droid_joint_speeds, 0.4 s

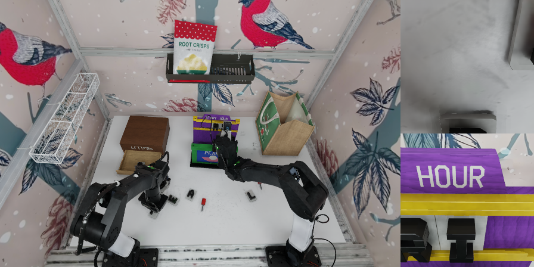R joints 41 108 64 27 45 12, 464 -69 184, 97 -10 -23, -10 -100 1, 35. L joints -21 88 45 -54 -1 6, 186 238 27, -14 7 -99, -44 -90 0, 24. Camera -128 72 919, 63 -3 -78, -2 -100 2

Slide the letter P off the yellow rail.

[0.00, -0.01, 0.00, -0.01, 0.00, 0.00, 0.61, 0.00, 0.00, 0.00, 0.00, 0.00, 0.00, 0.86]
